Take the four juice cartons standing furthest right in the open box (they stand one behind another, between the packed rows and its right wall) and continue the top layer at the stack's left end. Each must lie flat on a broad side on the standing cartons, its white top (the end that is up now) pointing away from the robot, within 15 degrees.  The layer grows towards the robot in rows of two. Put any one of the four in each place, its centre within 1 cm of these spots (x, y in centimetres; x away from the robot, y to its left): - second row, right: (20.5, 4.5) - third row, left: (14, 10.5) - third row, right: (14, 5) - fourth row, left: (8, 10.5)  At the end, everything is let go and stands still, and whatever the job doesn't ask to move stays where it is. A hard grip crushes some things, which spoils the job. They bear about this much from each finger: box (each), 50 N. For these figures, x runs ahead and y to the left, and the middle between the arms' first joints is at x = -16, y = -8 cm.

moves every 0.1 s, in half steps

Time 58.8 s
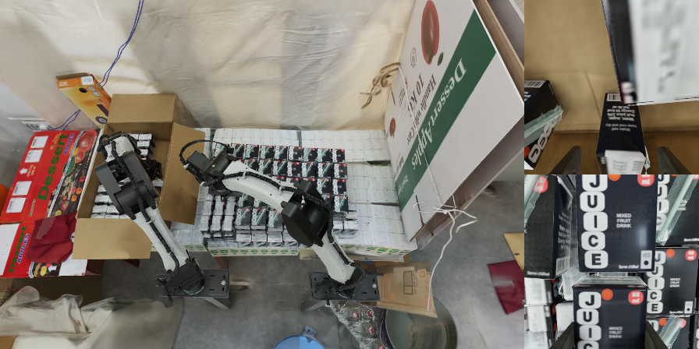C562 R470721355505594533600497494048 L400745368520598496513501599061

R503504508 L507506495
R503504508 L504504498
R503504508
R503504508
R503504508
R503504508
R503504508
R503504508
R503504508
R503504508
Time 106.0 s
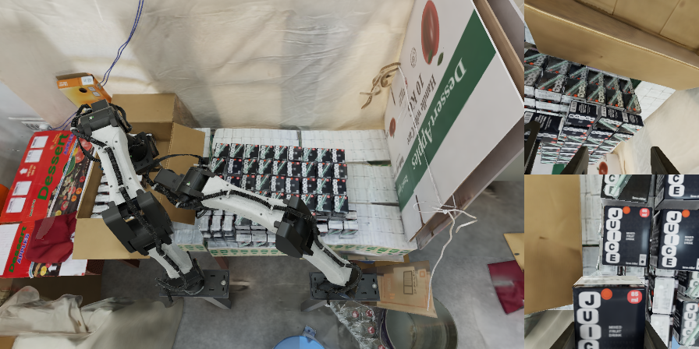C562 R454709340497593537600503499048 L419690361525595521462489592049

R527500495499500488500
R518496498501500492500
R510496501
R506496501
R502496500
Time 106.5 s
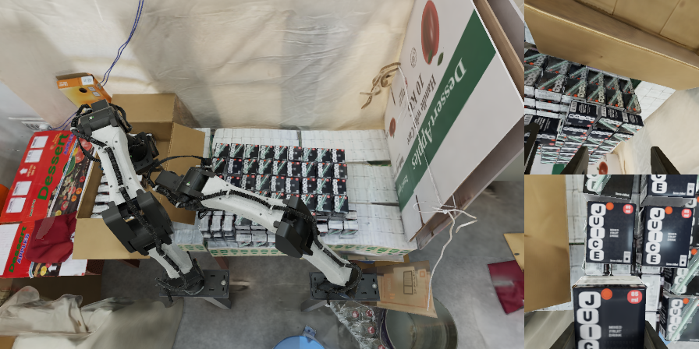C562 R457709339502593536600498498048 L419690361525595521462489592049

R500496500
R500496500
hold
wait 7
R498496500
R498494500
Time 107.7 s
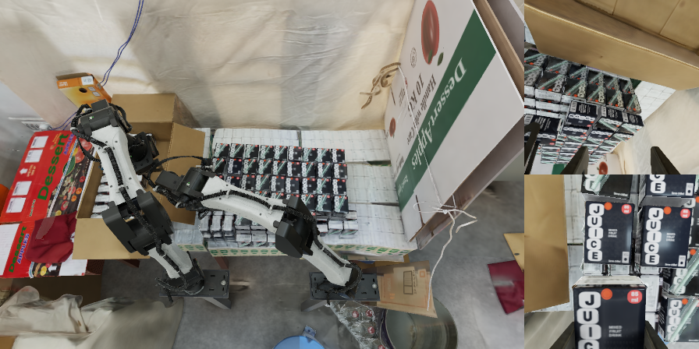C562 R457709339503593536600498498048 L419690361525595521462489592049

R498494500
R498510502500504502500
R496524502498508502500
R495536505496510502500
R493540509496510504500
R493540511496510504500
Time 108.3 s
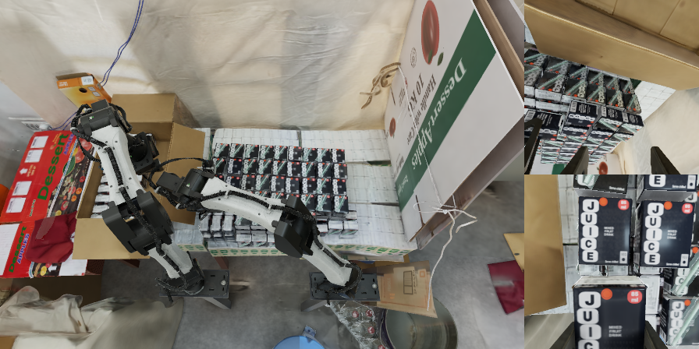C562 R457712340504593536600497496048 L419690361525595521462489592049

R495544509496508504500
R491540505496506504500
R492540503496504504500
R490530503496504504500
R490530503496504504500
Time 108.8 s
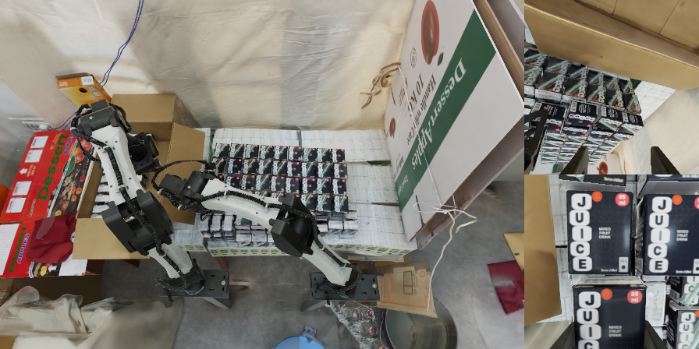C562 R458717340505593536600497494047 L419690361525595521462490592049

R491526505496504504500
R493528507496504504500
R495528507496504502500
R493524507496504502500
R494522503496502502500
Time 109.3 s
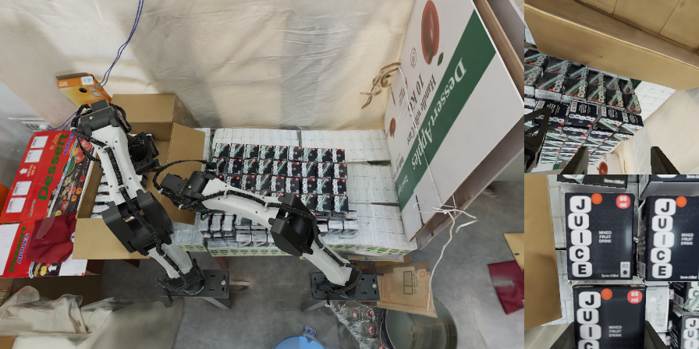C562 R458718341505593536600497494047 L419690361525595521462490592049

R494522503496502502500
R494522503496502502500
R494520503494502501500
R496520502494502501500
R496520502
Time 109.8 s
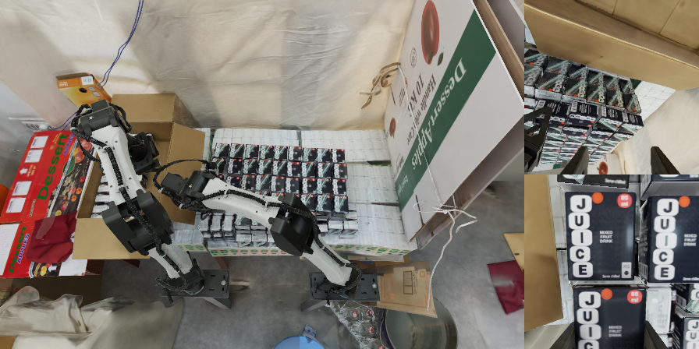C562 R457718342504594535600499493047 L419690361525595521462490592049

R496518502
R496518500
R498516498
R498512498
R500506498
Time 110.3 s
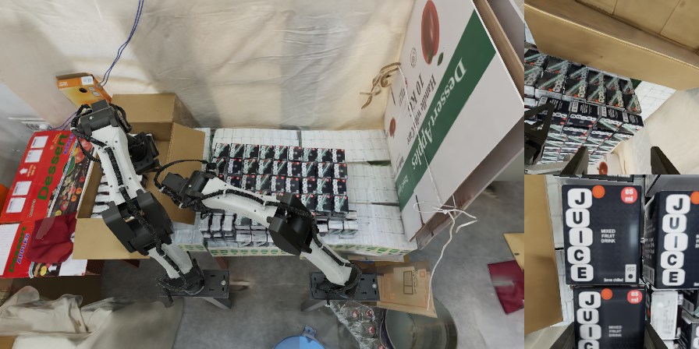C562 R457720342504594534600498493048 L419690361525595521462490592049

hold
hold
R500502498500500500514
R500502498500500500512
R500502498500500500507
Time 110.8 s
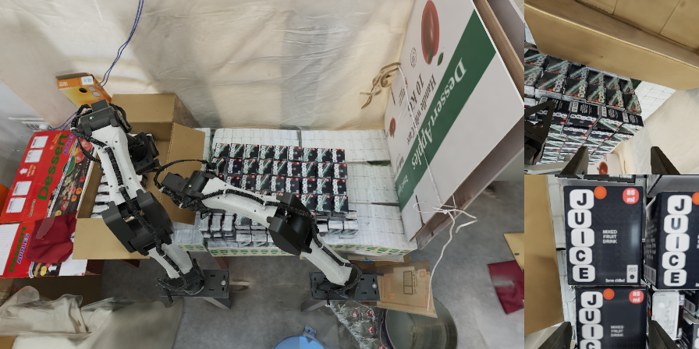C562 R457720342503594534600499493060 L419690360525595521462490592049

hold
hold
R502502496
R502494498
R500488498
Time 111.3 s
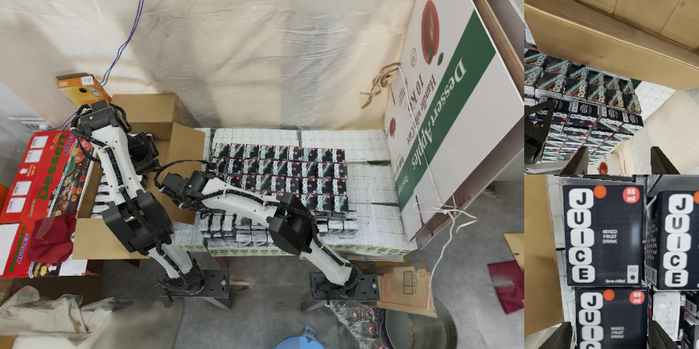C562 R457721342503594534600499493060 L419690360525595521462490592049

R500476498
R500466498
R500450498
R504442496
R520432504503500494508
R533424512505500493508
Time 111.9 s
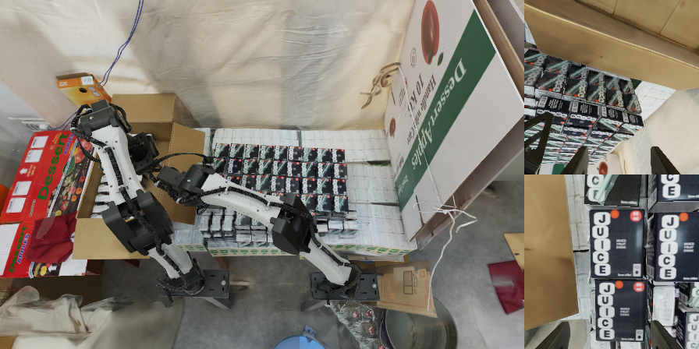C562 R455711343500593536600503493065 L419690360525595521462490592049

R546420521509500493512
R553414530513500491508
R547432526511500491505
R534438516511498493500
R525454507509496493500
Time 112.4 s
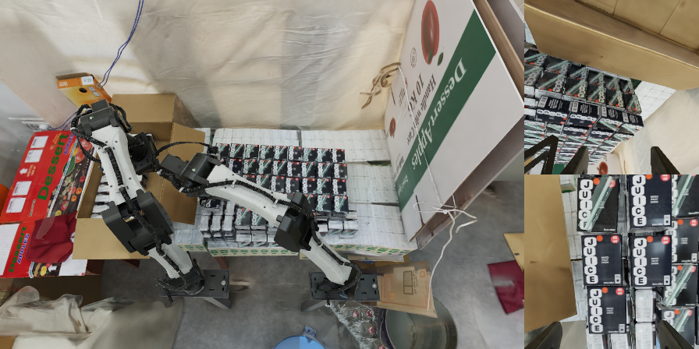C562 R459704347502593537599502490075 L419690360525595521462490592049

R522462503509494493500
R520466504509494495500
R518466504509494495500
R514468504506496497500
R512470501506498501500
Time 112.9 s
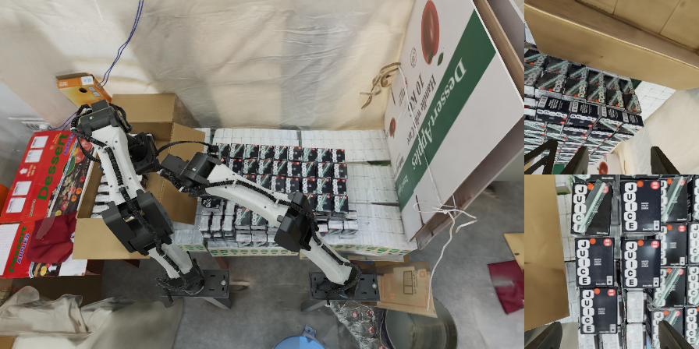C562 R461703347505592539600499492075 L419690360525595521462490592049

R506474501
R504482498
R502492498
hold
R500510500
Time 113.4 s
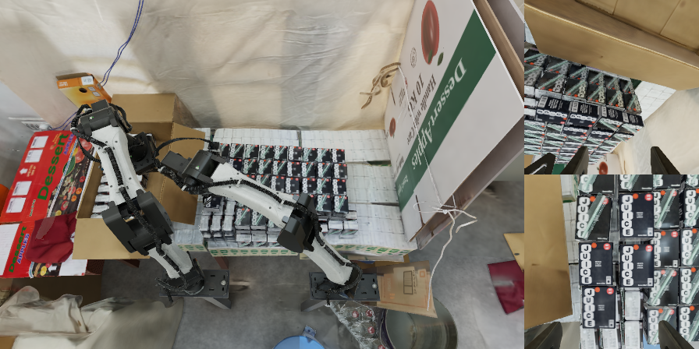C562 R462699347503591541600500492075 L419690360525595521462490592049

R498510500
R496506500
R496504500
R496504500
R496504500
R496504500
R498504500
R498504502
R498504502
R496504500
R496504500
R496504500
R498504500
R498504500
R498504500
R498504500
R500504500
R500504500
R500504498
R498504498
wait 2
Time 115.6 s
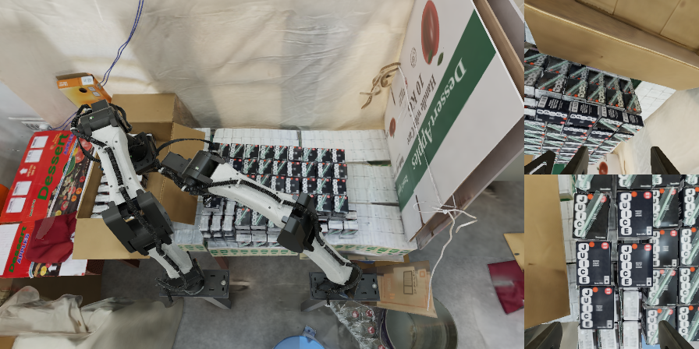C562 R462699347504591541600500492075 L419690360525595521462490592049

done
